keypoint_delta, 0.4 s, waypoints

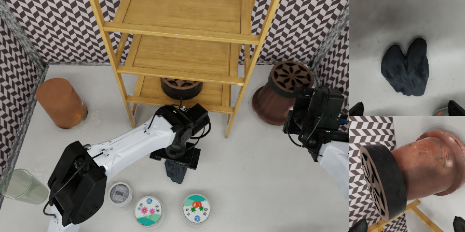R 356 655 424, 11 59 80, -9 81 -58, 94. L -6 758 283, 0 100 -1, 96 0 -26, 94. Camera 830, -1 86 51, 100 1 0

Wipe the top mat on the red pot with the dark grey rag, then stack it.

R504504519500497502500503496 L500500500496500501504500499
